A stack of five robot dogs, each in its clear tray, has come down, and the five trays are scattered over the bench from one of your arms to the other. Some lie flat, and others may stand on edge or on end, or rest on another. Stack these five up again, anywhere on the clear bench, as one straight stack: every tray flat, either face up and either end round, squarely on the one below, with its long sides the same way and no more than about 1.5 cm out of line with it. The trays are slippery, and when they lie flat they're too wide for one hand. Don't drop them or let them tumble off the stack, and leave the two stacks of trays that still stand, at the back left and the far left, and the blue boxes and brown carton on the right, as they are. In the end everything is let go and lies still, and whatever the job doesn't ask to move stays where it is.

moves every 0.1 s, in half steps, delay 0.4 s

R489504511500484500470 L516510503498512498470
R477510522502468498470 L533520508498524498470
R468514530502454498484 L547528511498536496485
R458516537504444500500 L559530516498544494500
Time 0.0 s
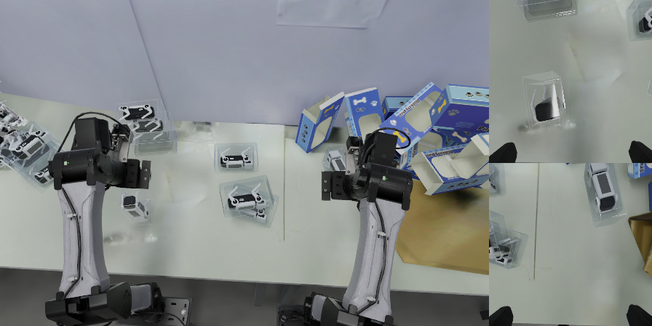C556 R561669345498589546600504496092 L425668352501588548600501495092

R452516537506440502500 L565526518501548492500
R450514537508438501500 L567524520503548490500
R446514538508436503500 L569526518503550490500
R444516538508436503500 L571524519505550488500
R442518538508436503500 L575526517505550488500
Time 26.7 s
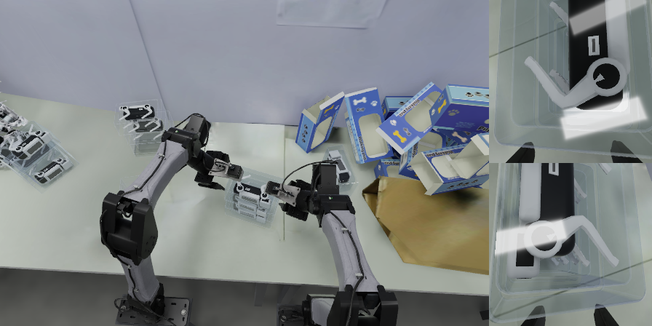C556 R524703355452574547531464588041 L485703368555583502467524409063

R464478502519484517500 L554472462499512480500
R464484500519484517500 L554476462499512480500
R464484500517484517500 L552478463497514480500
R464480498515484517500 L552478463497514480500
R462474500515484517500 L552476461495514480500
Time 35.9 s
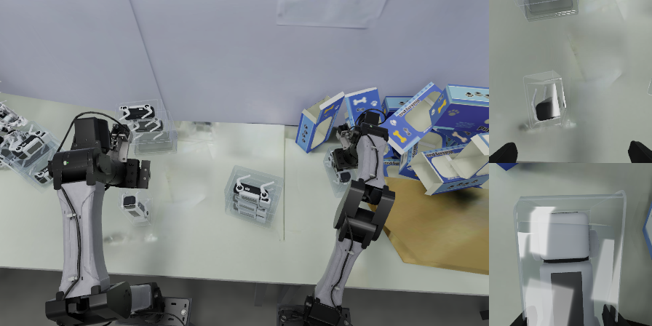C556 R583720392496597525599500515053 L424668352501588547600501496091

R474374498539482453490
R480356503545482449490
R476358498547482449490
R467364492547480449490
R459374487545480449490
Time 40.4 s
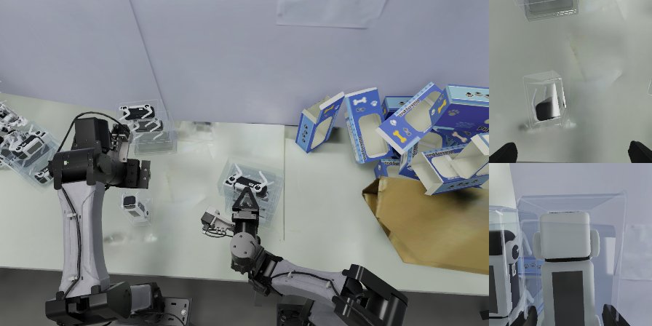C556 R498683348506503600498400504053 L424668352501588547600501496091

R506476496509502511490
R506476496507502510490
R506478496507502510490
R506478496507502510490
R506478496507502510490
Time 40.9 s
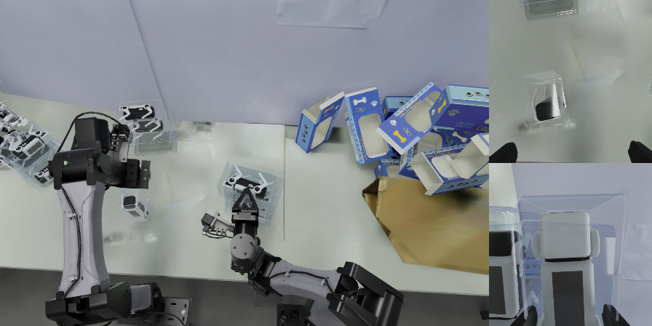C556 R498684348506503600498400503053 L424668352501588547600501496091

R506478496507502510490
R506478496507502510490
R506478496507502510490
R506480496507502508490
R506484498504502506490
R506488498
R504490498
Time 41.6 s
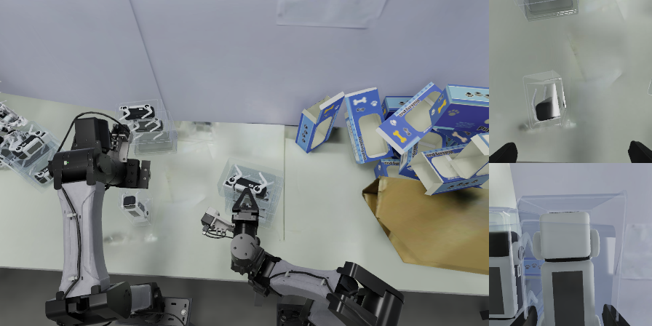C556 R498684348507502600500400502053 L424668352501588547600501496091

R504490498
R502490498
R502490498
R502490498
R502490500
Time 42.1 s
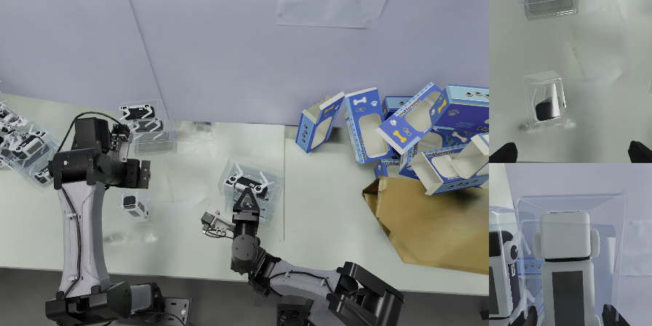C556 R498683348508501600501400501053 L424668352501588547600501496091

R502490500
R502492500
R502490500
R502490500
R502490500
R502490500
R504504498
R506518498
R504528498
R500532500500498498490
R496534502498498496490
R496534502498498494490
R496526502498500496539
R498518502498500496539
R498512502498498498530
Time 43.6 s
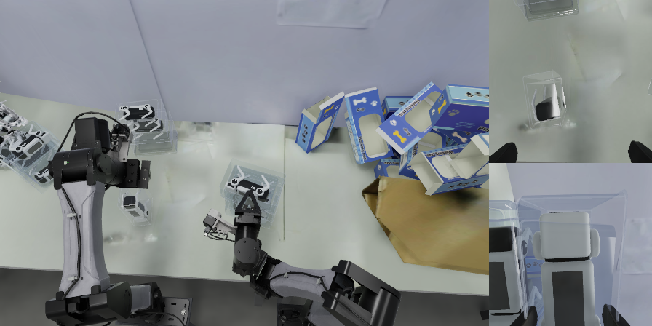C556 R500686347508501600502400501053 L424668352501588547600501496091

R498514502
R498514502
R498514502
R498514502
R500520496490504495500
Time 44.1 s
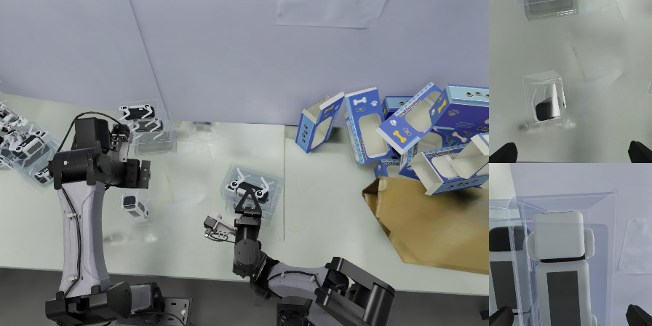C556 R500688347508501600502400500091 L424668352501588547600501496091

R499524490484510495500
R499528484480514495500
R501520484480516497500
R507518484480516495500
R513522483480516493500
R513520481482516493500
R513516481482516495500
R513512481484516495500
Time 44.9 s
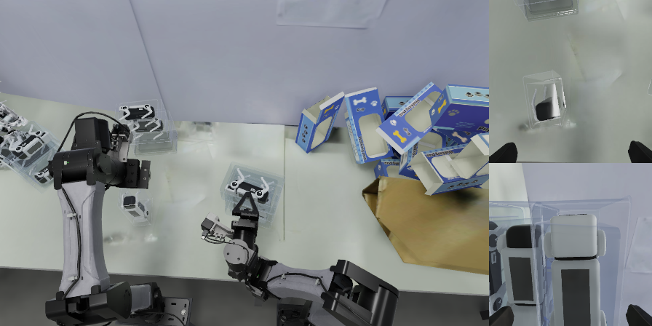C556 R498690345511508599502400508091 L424668352501588547600501496091

R517508481486516495500
R519508481486516493500
R521510481485516491500
R517512481485516489500
R515512481485514489500
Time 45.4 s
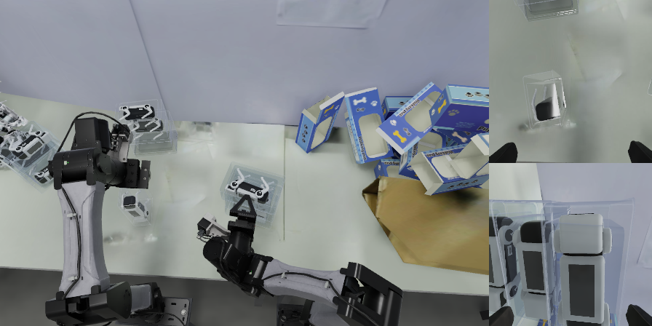C556 R497690342517518597507402517091 L424668352501588547600501496091

R513508481485514489500
R509502481487514489500
R503502478483514489500
R500504476481516489500
R513508479496526528500
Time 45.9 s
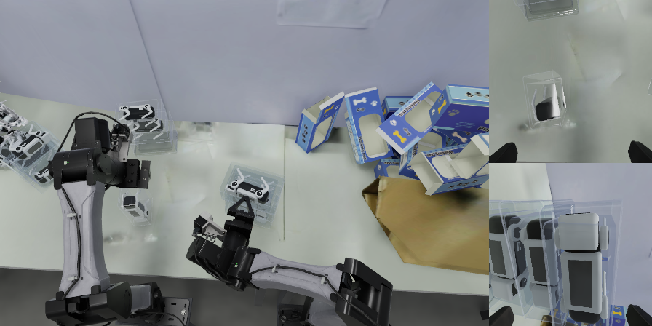C556 R496690340522525594512403523091 L424668352501588547600501496091

R525510484512536567500
R531510488526544597500
R524504492535548614500
R520502495540550624500
R518502495540552628500
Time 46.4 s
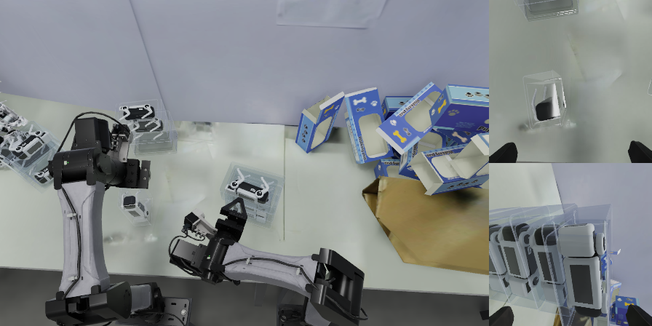C556 R492689338526532591527407525091 L424668352501588547600501496091

R516502495542552630500
R516502495542552630500
R515500511530536588500
R516498527517522547500
R519496541507510518500
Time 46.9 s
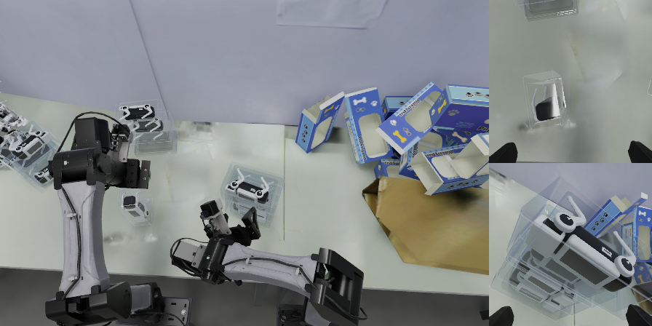C556 R494689337526533591588453491091 L424668352501588547600501496091

R525496546502506504500
R522496533
R518498527497500492500
R521504521497500488500
R527504522495502486500
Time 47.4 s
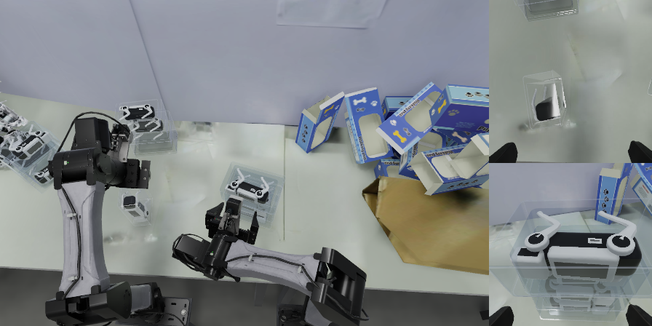C556 R495689341526532591596504471091 L424668352501588547600501496091

R525502514495502488500
R523502513495502488500
R527506512495502488500
R531508514495502488500
R531506516495502488500
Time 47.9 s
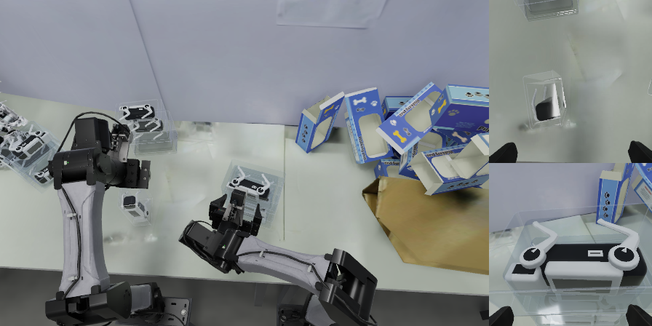C556 R497688346526531591595506471091 L424668352501588547600501496091

R527504512495502488500
R521504509495502488500
R518506503495502488500
R520508501495502490500
R520508499495502490500
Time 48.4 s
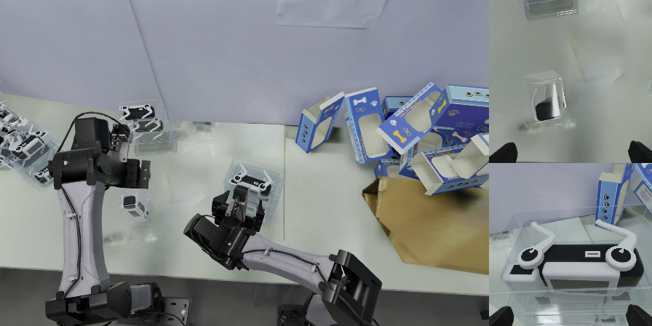C556 R499688349526531591595506471091 L424668352501588547600501496091

R520508499495504490500
R520508499495504490500
R522508499495504490500
R520508499493504488500
R520508499493504488500
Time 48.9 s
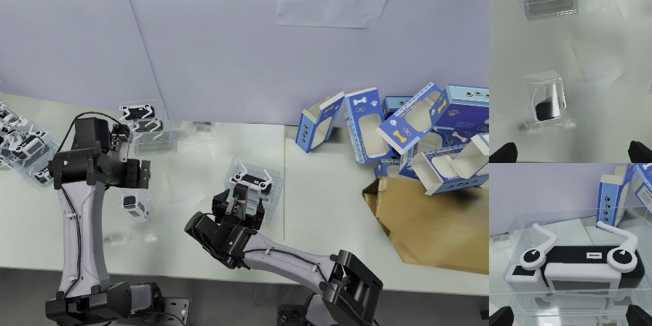C556 R499688349526531592596506471091 L424668352501588547600501496091

R522508499493504488500
R522508499493504488500
R520508499493504488500
R520508499493504488500
R520508499493504488500
R520508499493504488500
R520508499493504490500
R520506499495502490500
R516504499495502492500
R512504497495502492500
R512506497495500492500
R512504497495500492500
R512504497495500492500
R512504497495500492500
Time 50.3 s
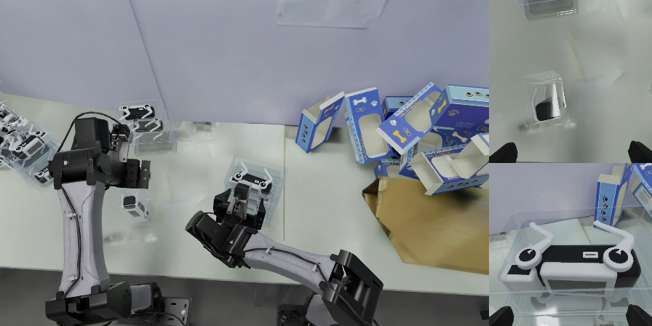C556 R500688350527531591595505470091 L424668352501588547600501496091

R512504497495502492500
R512504497495502492500
R508508475493500490500 L500498502
R503510454491500489500 L500498504502502500500
R514500439479492489500 L496510496504500498500
R526486432469482488500 L491524491506500496500
R552484439459478489500 L487534479508498493500
R566476442453476491500 L484526471514498493500
R571482449449474489500 L484518469518498495500
R572492459443472484500 L484520469520498497500
R576490471443472484500 L484526467520496497500
